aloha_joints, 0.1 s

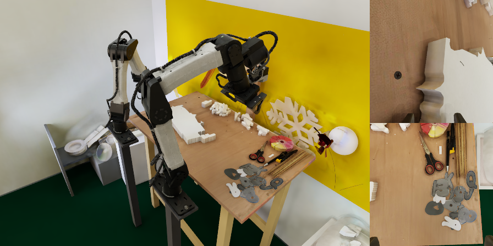R joints -13 78 98 -83 -7 -12, 281 -271 310, 46 2 -89, 2 -100 -1, 94. L joints 39 107 48 -33 58 31, 295 288 32, 51 -67 -54, -8 -66 75, 35. Camera -314 -764 740, 47 68 -56, 82 -57 0
[0.684, 1.875, 0.829, -0.573, 1.004, 0.548, 0.38, -0.221, 1.359, 1.712, -1.453, -0.124, -0.207, 1.00]

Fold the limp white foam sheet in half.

[0.678, 1.934, 0.858, -0.580, 1.045, 0.562, 0.32, -0.221, 1.359, 1.712, -1.453, -0.124, -0.207, 1.00]
